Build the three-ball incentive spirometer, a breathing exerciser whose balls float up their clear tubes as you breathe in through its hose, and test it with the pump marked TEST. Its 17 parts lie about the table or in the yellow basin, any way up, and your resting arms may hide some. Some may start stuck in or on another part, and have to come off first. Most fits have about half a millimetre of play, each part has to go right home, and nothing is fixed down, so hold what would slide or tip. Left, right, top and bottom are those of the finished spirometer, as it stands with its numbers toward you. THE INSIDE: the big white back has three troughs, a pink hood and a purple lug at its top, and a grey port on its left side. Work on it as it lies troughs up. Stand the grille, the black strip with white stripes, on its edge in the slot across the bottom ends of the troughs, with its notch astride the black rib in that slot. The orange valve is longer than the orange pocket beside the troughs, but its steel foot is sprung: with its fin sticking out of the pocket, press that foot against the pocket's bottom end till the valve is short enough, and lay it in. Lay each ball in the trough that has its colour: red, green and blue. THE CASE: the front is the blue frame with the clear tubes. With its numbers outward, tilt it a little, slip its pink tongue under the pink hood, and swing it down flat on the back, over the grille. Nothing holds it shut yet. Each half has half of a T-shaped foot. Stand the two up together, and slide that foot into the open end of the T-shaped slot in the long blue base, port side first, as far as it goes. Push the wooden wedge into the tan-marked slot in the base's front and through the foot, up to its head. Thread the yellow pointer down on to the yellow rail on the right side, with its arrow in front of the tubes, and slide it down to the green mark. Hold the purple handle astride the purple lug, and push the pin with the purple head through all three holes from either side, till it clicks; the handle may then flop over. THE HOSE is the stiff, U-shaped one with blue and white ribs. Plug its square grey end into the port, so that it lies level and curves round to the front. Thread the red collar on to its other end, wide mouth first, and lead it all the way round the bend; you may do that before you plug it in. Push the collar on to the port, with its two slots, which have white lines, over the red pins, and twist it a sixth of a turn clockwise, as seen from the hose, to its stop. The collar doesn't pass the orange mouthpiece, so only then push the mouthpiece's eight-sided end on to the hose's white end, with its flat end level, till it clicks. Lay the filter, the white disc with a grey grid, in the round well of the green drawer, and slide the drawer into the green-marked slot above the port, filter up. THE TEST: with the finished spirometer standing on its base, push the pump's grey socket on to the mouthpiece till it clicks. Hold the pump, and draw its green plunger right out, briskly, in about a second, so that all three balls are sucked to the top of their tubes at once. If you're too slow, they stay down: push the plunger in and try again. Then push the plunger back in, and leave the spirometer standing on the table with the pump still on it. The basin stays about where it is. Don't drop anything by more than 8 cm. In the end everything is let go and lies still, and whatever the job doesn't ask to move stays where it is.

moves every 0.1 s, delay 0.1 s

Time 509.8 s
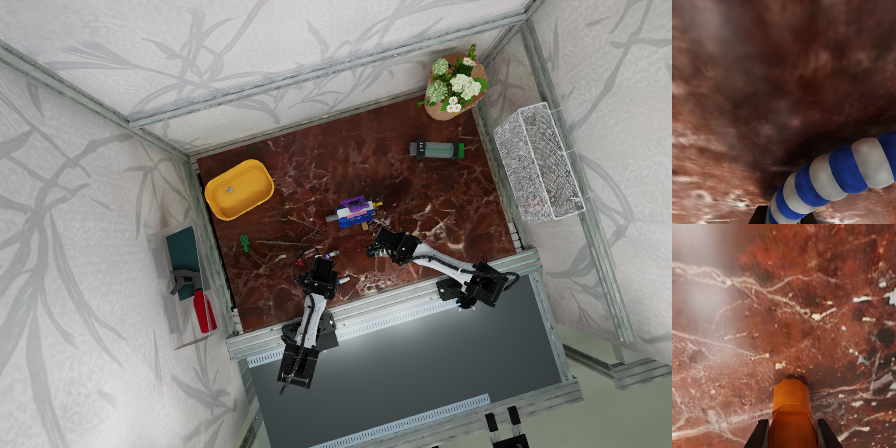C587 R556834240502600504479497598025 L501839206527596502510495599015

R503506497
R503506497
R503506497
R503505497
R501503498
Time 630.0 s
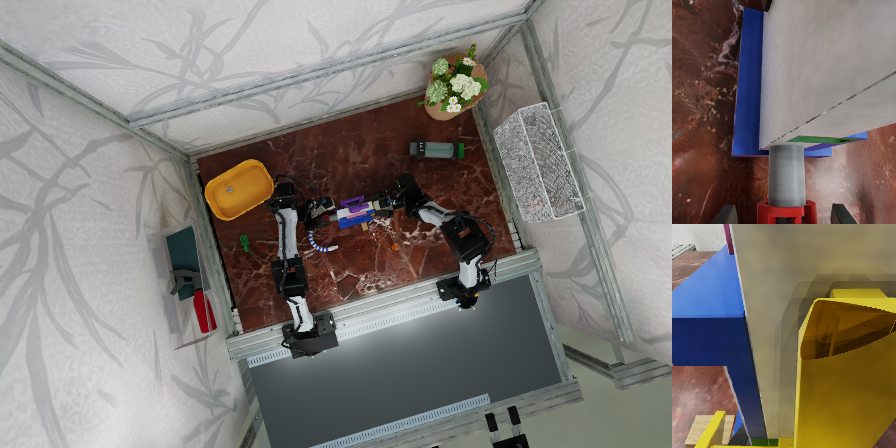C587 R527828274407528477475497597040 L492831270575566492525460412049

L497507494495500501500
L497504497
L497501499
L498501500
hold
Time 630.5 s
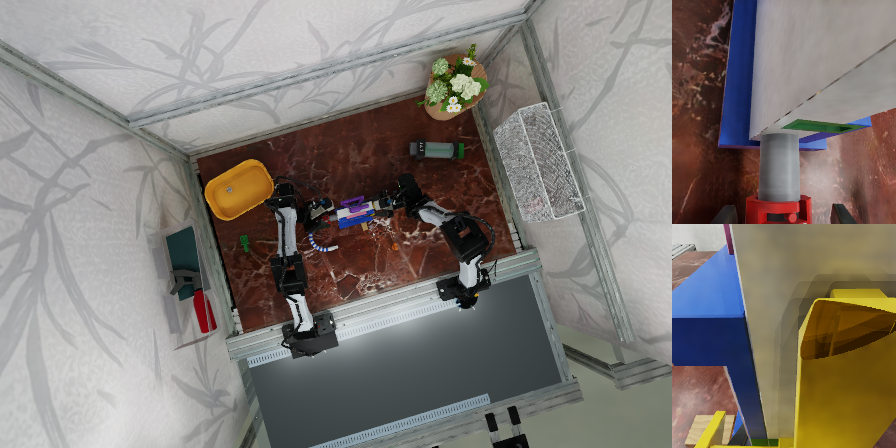C587 R527828274407528477475497597040 L492833268575565488525456414049

hold
L500500500501500501474
L500500501501500500474
L500500501501500500486
L501499500500500500491
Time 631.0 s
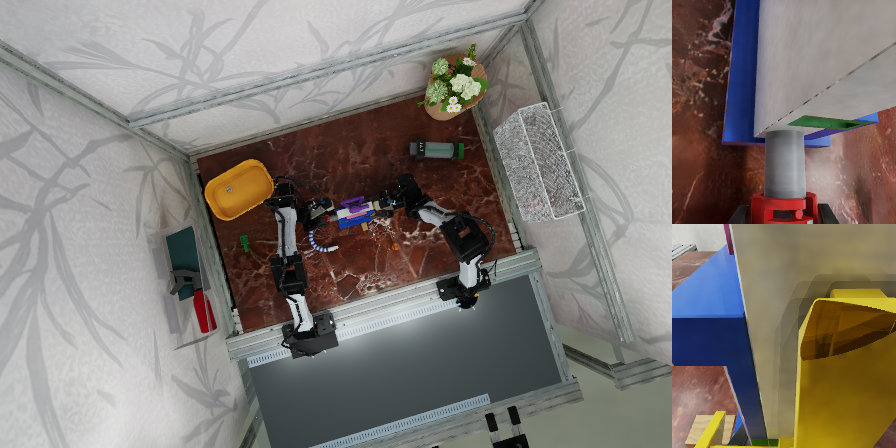C587 R527828274407528476475497597040 L491833268574566488525456414034

L501499500500500500491
L501499500500500500490
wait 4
L499500499505500501490
L498501499511499503490
L497501499516499505490
L497501499517500507490
L498501501517501507490
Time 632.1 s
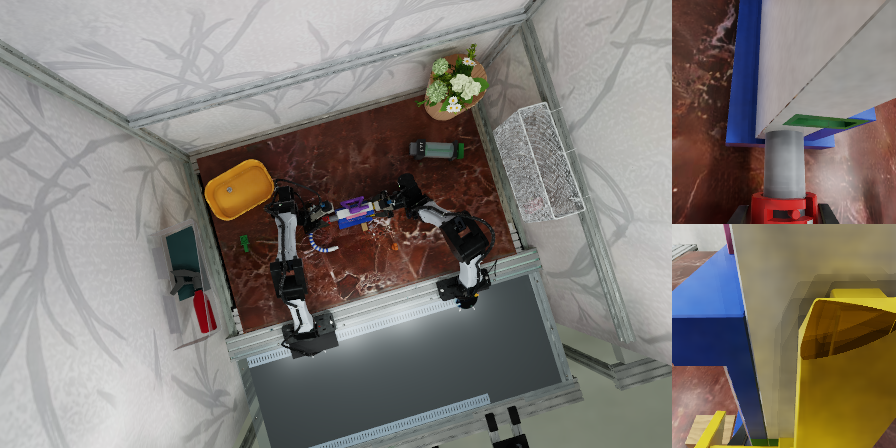C587 R527828273407528476474497597040 L491833267574568496527465410034

L498501502518501507490
L498501503519501507490
L498501503520501507490
L498501503520500507490
L498501504520500507490
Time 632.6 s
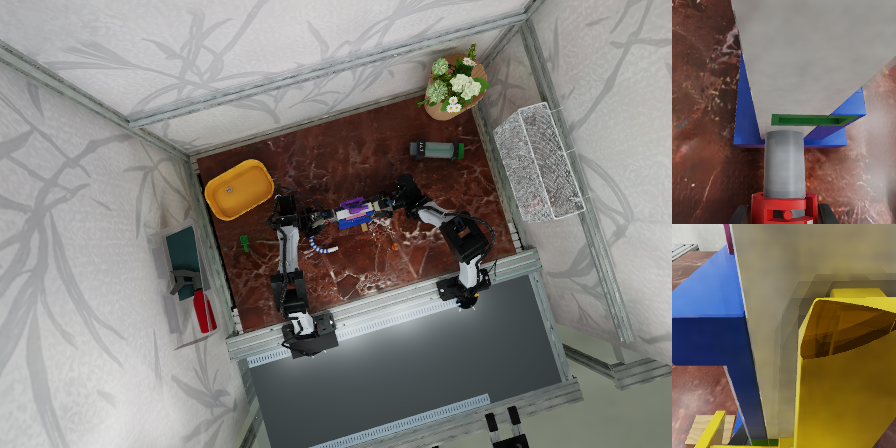C587 R527828273407528476474497596040 L491833267569571511529487405034

L498500504519500507490
L499500504519500507490
L498500504519500507490
L498500504520500507490
L498500504514499506490
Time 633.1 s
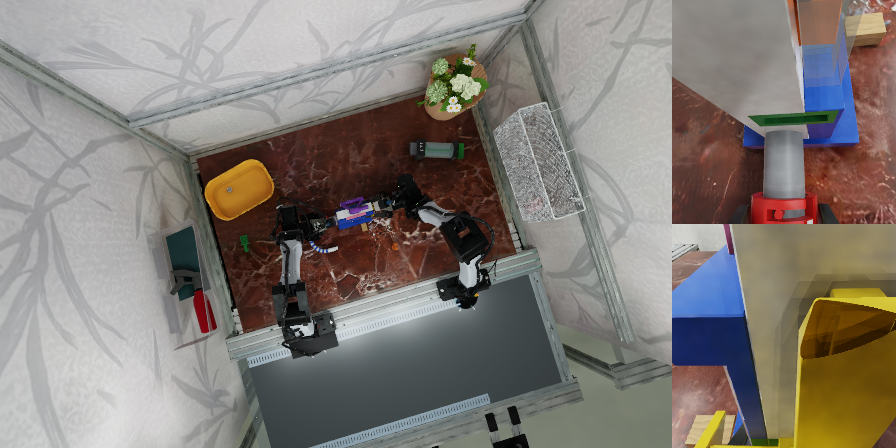C587 R527828273407528476474497596040 L491832268565571528528511405034

L498500504509499504490
L498500504504499503490
L497500503503499503490
L498500502503499503490
L498500502503499503490
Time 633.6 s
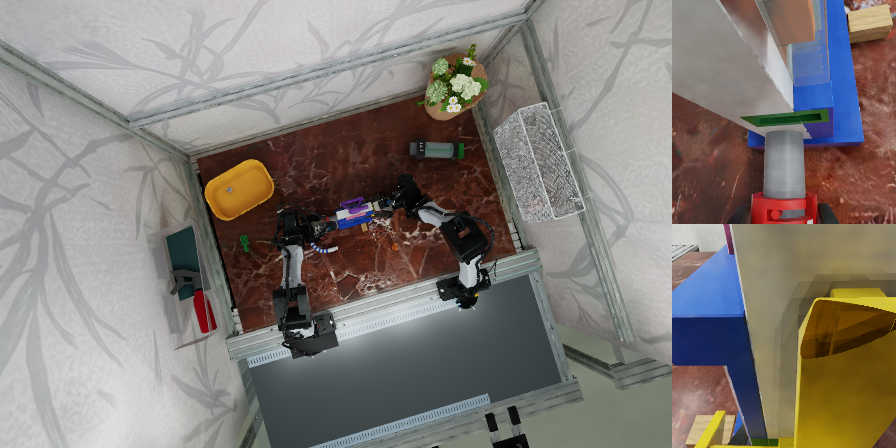C587 R527828273407528476474497597040 L491832268563570533528519406034

L497500502502499503490
L497500502
L497500502
L498500502
L498500502
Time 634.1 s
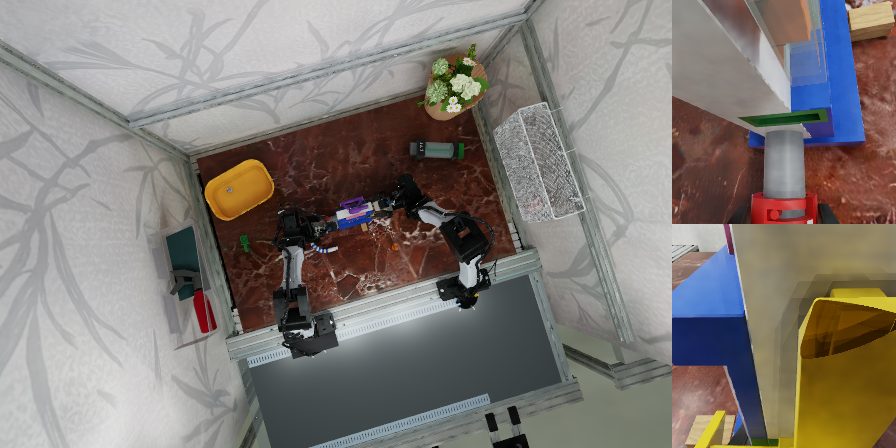C587 R527828273407528476474497597040 L491832268562570534528521406034

L499500502
hold
hold
L499500501504500501490
L499500502507500502490
L500499501509500502490
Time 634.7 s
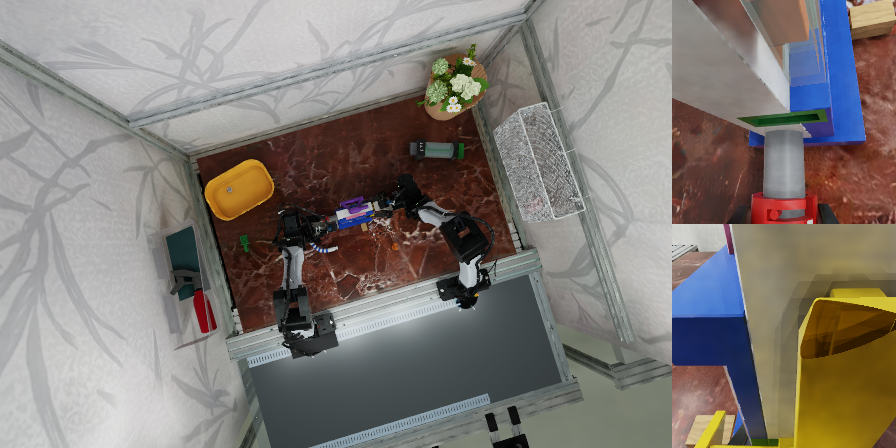C587 R527828273407528476474497597040 L491832268561571535528522407034

L500499501511500503490
L500500502509501502490
L500500502507502502490
R501501500496501499490 L500500503506503502490
R501501500496501499490 L501500503505504502490
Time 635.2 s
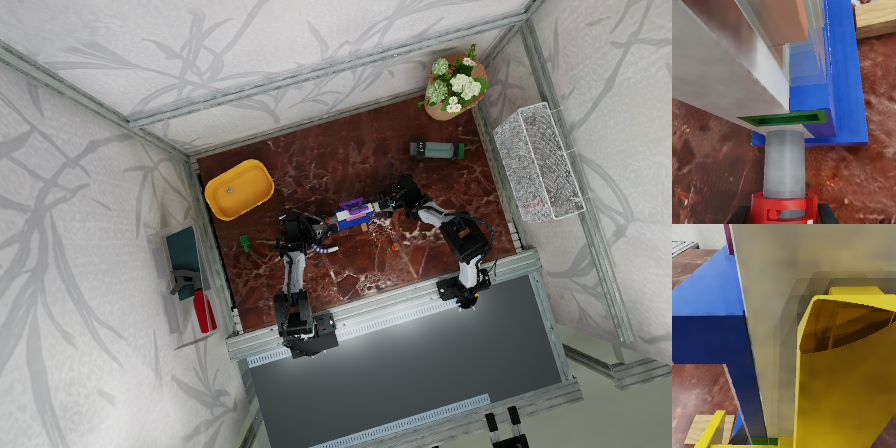C587 R526828273407528476473494596041 L491832268560569541530527409034

R501501500496501499490 L500500503505504502490
R501501500497501499490 L500500502505504502490
R501501500497501499490 L500500502505504502490
R501501500497501499490 L501500502505504502490
R501501500497500499490 L500500502505504502490
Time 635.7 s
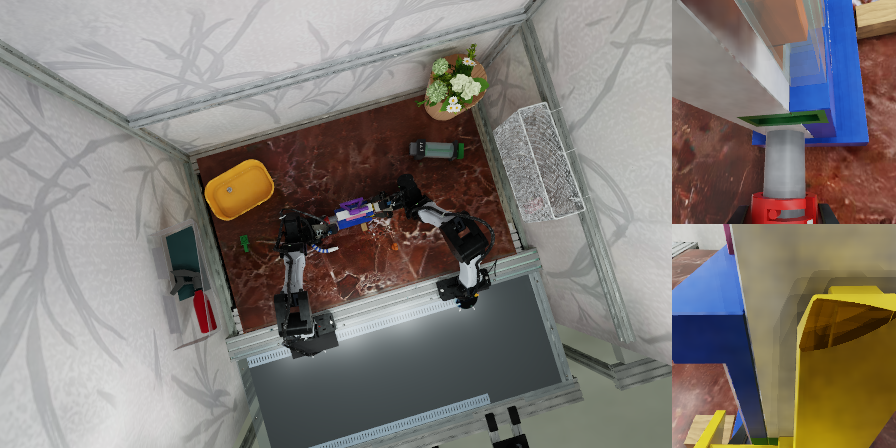C587 R526828273407528476474494596040 L491832268560569541530528409034

R501501500497500499490 L500500502505503502490
R501501500497500499490 L500500502504503502490
R501501500497500499490 L500500502503502502490
R501501500497500499490 L500500502502502501490
R501501500497500499490 L500500502
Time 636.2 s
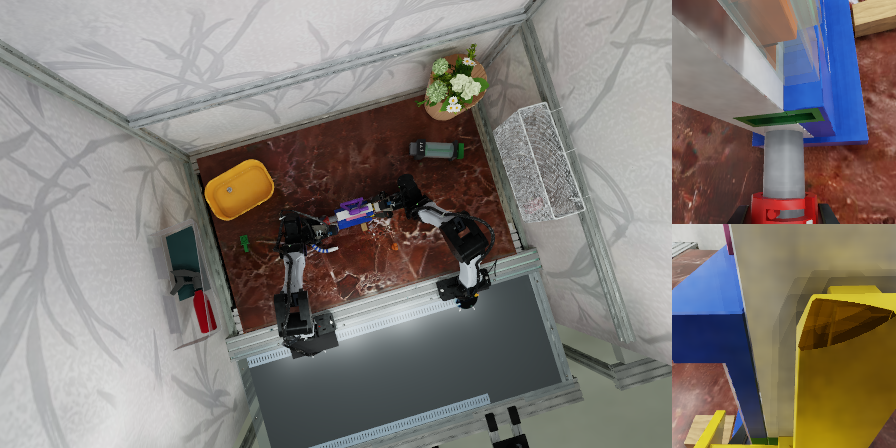C587 R526828273407528476474494596040 L491832268560568541528531409034

R500501500497500499490 L500500502
hold
hold
L500499501498498498490
L501499500498498498490
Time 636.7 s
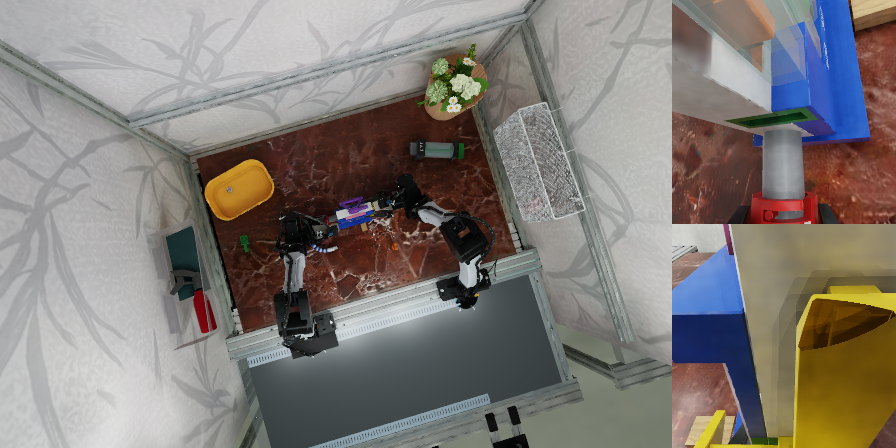C587 R526828273407528476474497597040 L490832268559569542525534409033

L501499500498498498490
L501499500498498498490
L500499500498498498490
hold
L500499500495498498514
L500499500492498497513
L500499500492499497510
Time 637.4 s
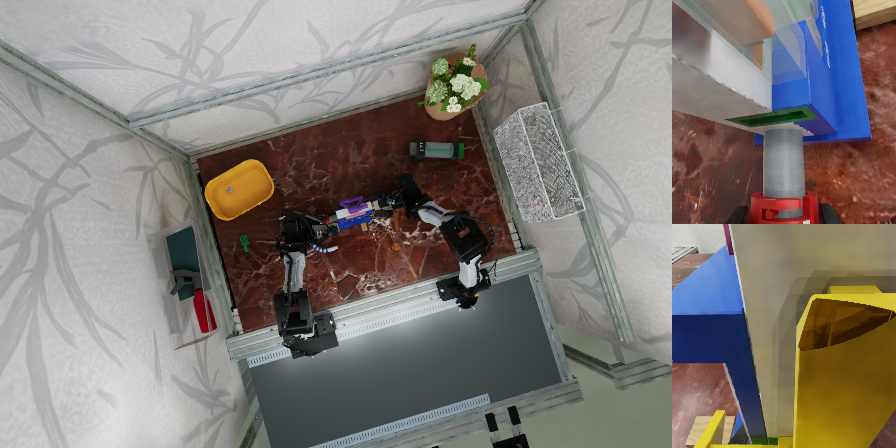C587 R527828274407528476474499597040 L490832269559569543526534410040

R499501498503499500490 L502501495491499496500
R498501496504499500490 L502501492492499496500
R498501496504499500490 L502501491493499496500
R498501497503499500490 L498496489493499496500
R498500497 L493491486493498496500
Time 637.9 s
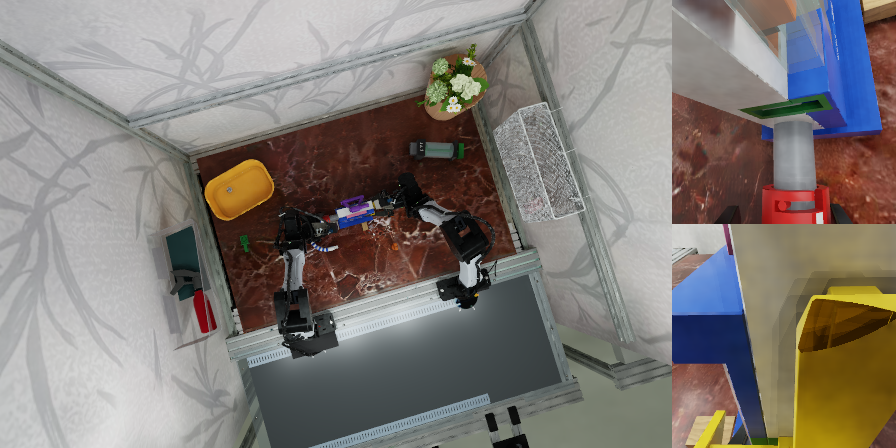C587 R527828274407528476475499597040 L490832270558570541525533409045

R498500497 L487483483494499496500
R499500498 L484474480495499496500
L481463480496498496492
L481456481497497495492
L478454489495491493495
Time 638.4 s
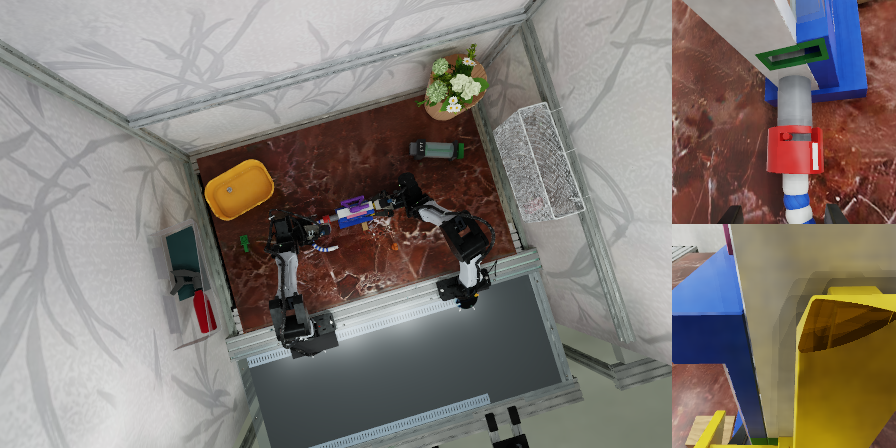C587 R527828274407528476474498597040 L481827267556572541529530409040

L475455495492484491500
L473460500491479490500
L471465502489476490500
L482476498490481491500
L479479500490480492500
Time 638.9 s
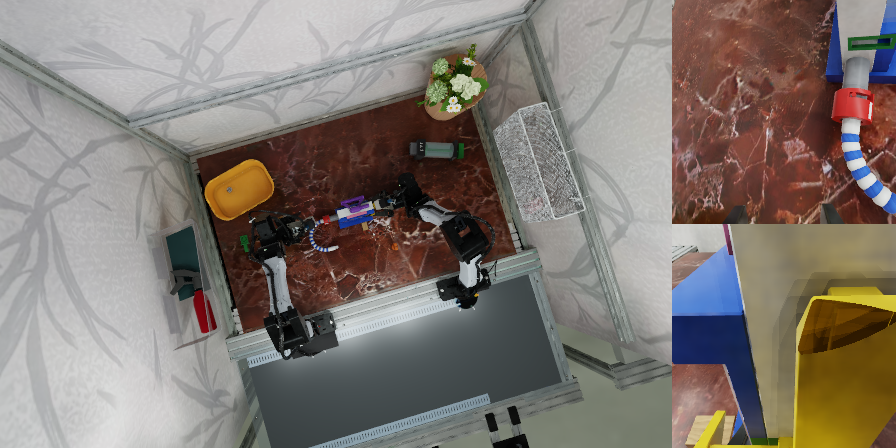C587 R527828274407528476474498597040 L468814269550571550547527416038

L476481501490477491500
L468479505490473492500
L463479508490471492500
L463483508490471491500
L463489507489471491500
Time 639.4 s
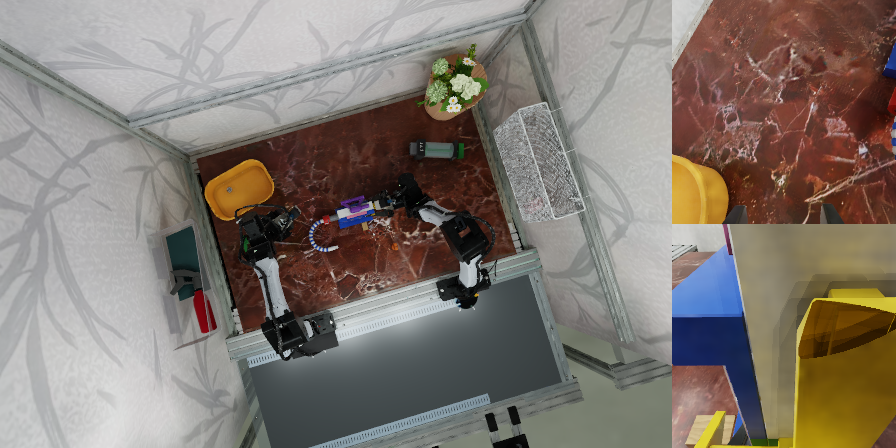C587 R527828274407528476474497597040 L456807273538572558569520431038

L463498506488470490500
L463503506487470490500
L463505506488470490500
L462504507489469490500
L461506507490469490500
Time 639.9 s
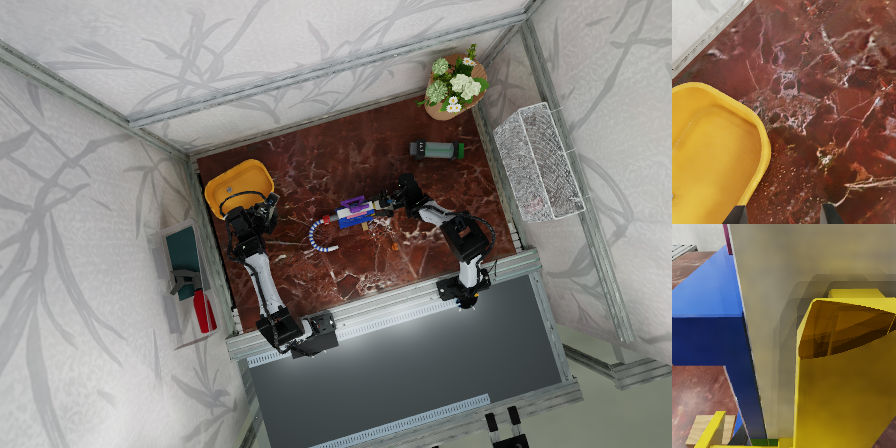C587 R527828274407528476474497597040 L440805278522575562589511456038

L461508508490469491500
L461511508490469491500
L461514507490469491500
L461516506490469491500
L460519505491468491500
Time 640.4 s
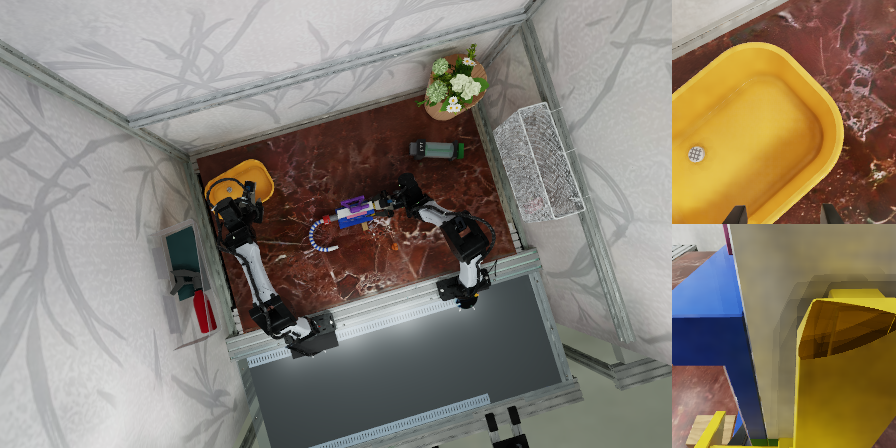C587 R527828274407528476475497597040 L425808284505579561599503488038

L460521505491468492500
L460523504491468492500
L473517500493476493500
L474519499493477493500
L476520498493477493500
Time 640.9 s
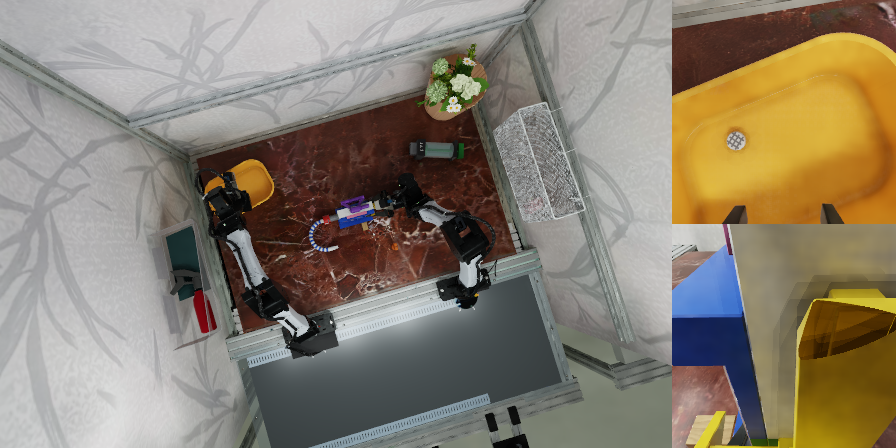C587 R527828274407528476475497597040 L411815288491583554598499519038

L476518501494479494500
L480521497494481494500
L484521494494484494500
L487518494495486495500
L489515495495487495500
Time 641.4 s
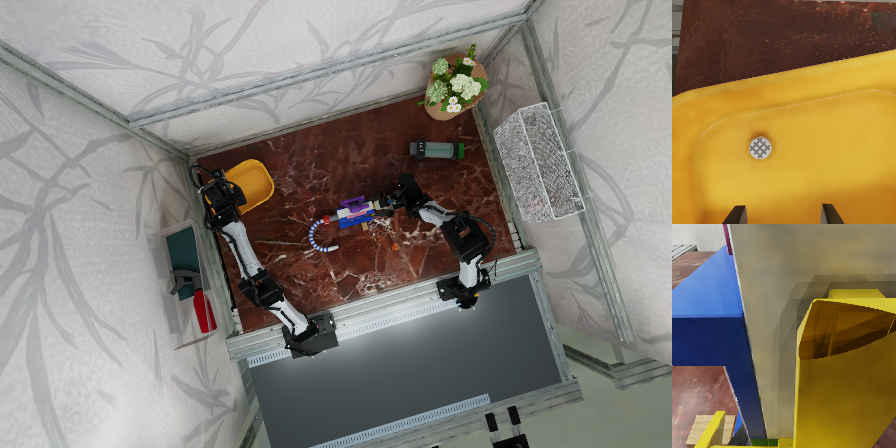C587 R527828274407528476475497597040 L403821291484586549593497537038

L491513494496489496500
L493511494496490496500
L494511493496491496500
L493511494497491496500
L493511494497491496500
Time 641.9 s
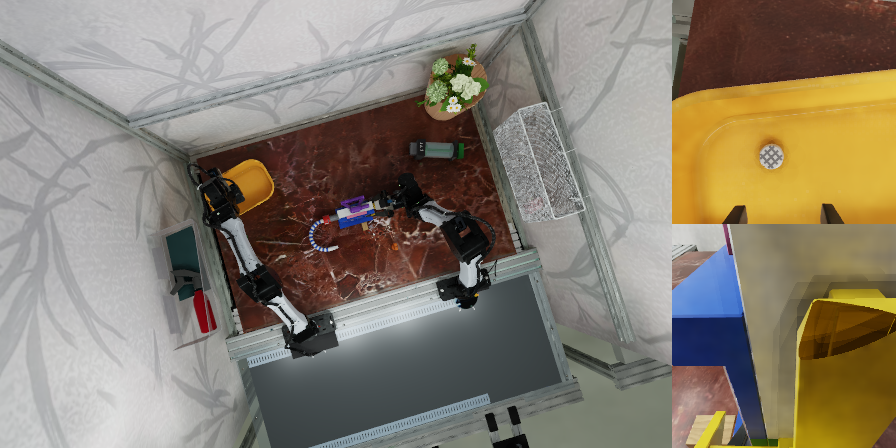C587 R527828274407528476475497597040 L400825292481587546590496544038

L495511493496492496500
L496508493497493497500
L498506493497495497500
L500505492497495497500
L500505493497496497500
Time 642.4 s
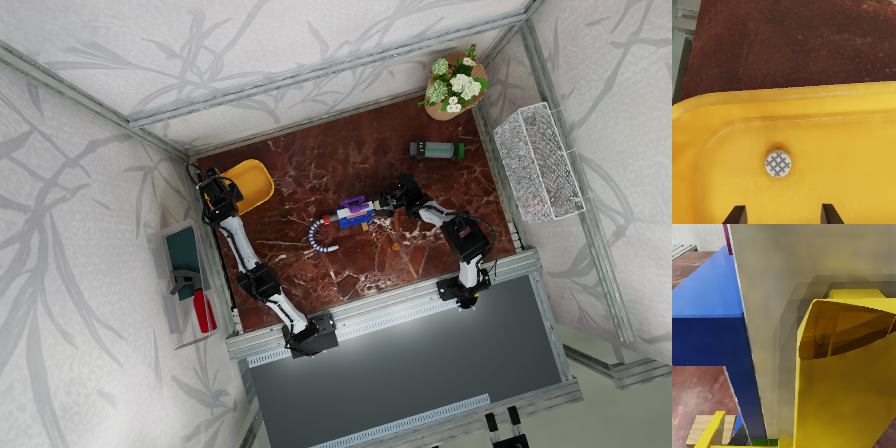C587 R527828274407528476475498597040 L399826292480587544588496548038

L500504493497496497500
L500504493497496497500
L500504493498496497500
L500504495498497498500
L500503497
L500502498
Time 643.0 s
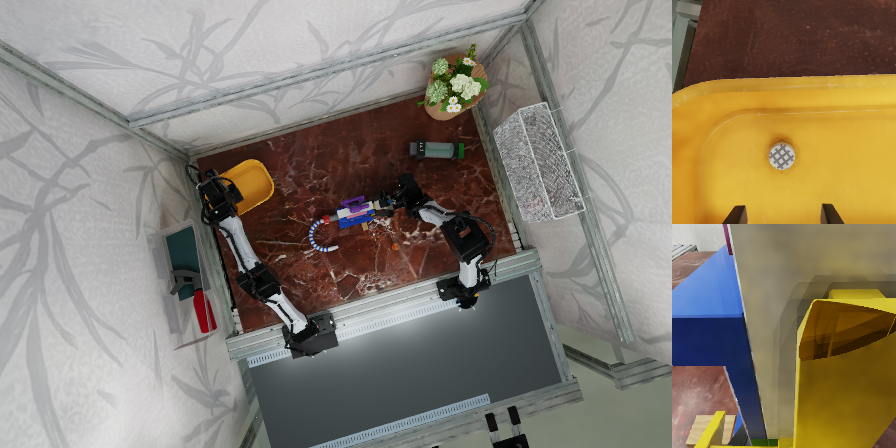C587 R527828274407528476475498597040 L399827291480589542586495551038

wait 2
L500498501
L500498501
L499498501
L500498501
L500498501
L500498501
L500499501
L497505504
L495511508
L493517511
L493521510501501500500
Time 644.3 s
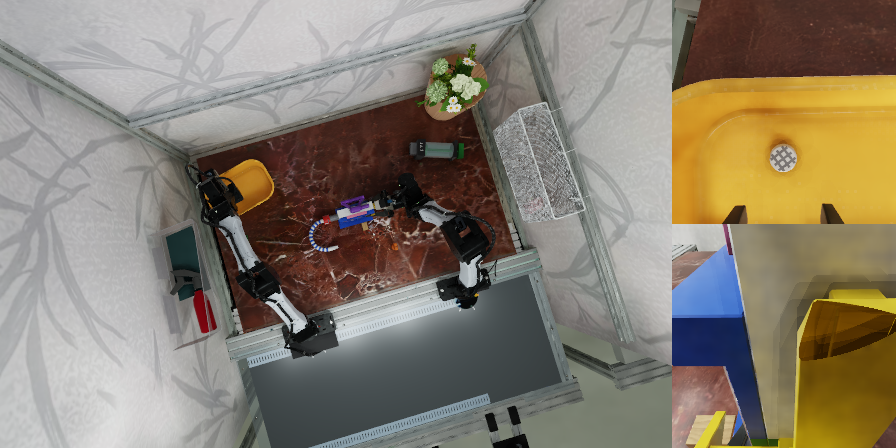C587 R527828274407528476475498597040 L398828291480589541586495552038

L496518506
L496514505
L496509507
L497507507
L497509506
